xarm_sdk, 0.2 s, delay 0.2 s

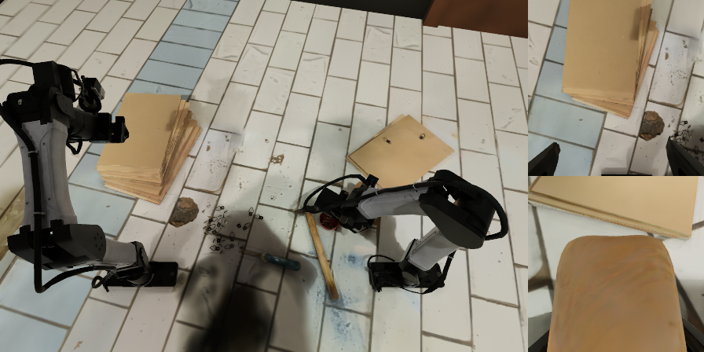R 221 -276 30, 56 -42 -71, -57 -82 4, 81. L 278 425 317, 46 0 -89, 1 -100 1, 92. Camera -199 27 932, 50 0 -86, 0 -100 0
right.set_servo_cartesian([220.8, -275.9, 29.7, 176.8, -44.3, -32.3])
right.set_gripper_position(752)
left.set_servo_cartesian([278.4, 425.3, 316.8, 179.6, -27.2, 0.8])
left.set_gripper_position(850)

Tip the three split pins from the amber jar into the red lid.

right.set_servo_cartesian([224.6, -276.3, 36.5, 179.0, -47.6, -34.6])
right.set_gripper_position(617)
left.set_servo_cartesian([278.5, 425.3, 317.0, 179.6, -27.3, 0.8])
